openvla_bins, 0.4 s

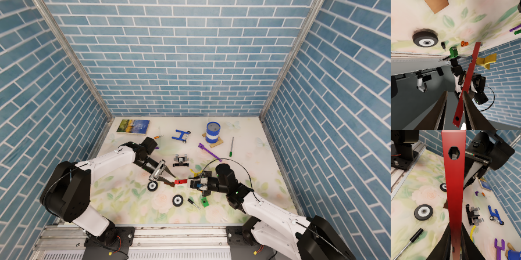R -19 234 675, -87 4 49, 8 -97 22, 16. L -110 226 673, 81 57 12, 51 -80 32, 28. Camera 801, 1 -64 -77

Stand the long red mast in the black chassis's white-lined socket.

110 90 131 107 105 143 0 129 133 135 138 116 143 92
